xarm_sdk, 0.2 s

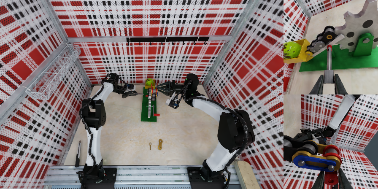R 406 -48 314, 8 100 0, -24 2 97, 22. L 499 109 161, 10 -88 -47, -94 7 -32, 18. Camera -50 52 806, 64 0 -77, -1 -100 -1
right.set_servo_cartesian([405.9, -47.9, 314.4, 90.2, 14.1, 175.5])
right.set_gripper_position(197)
left.set_servo_cartesian([499.3, 108.8, 160.9, -145.4, -55.2, -123.6])
left.set_gripper_position(160)

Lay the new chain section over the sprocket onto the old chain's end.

right.set_servo_cartesian([403.6, -35.9, 310.9, 90.2, 14.6, 175.5])
right.set_gripper_position(59)
left.set_servo_cartesian([499.2, 108.9, 161.0, -145.5, -55.2, -123.5])
left.set_gripper_position(24)
